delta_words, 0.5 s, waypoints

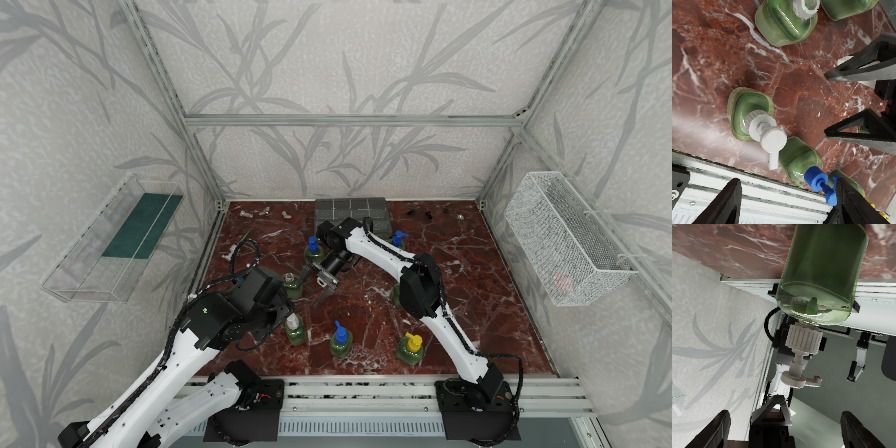R -89 730 341, -65 37 -67, 76 24 -60, 66. L -139 675 266, 26 88 40, 72 -45 53, 57. Camera 886, -1 77 64, 100 1 0

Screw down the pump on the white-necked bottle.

R right 4 up 9 away 14 tipaway 16 ccw 5 tipleft 18 open 9 L right 8 down 39 away 14 tipnear 6 ccw 9 tipleft 7 open 1
